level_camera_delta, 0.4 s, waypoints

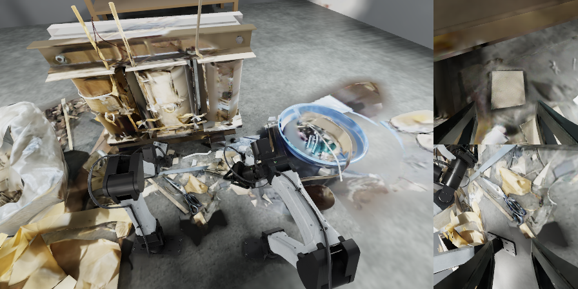R 48 621 329, -68 71 18, 71 70 -11, 40. L -284 805 573, 14 60 79, 99 -1 -16, 60. Camera 829, -1 78 63, 100 1 0

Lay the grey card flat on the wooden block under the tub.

R500500500500500500499 L505512518500500501501
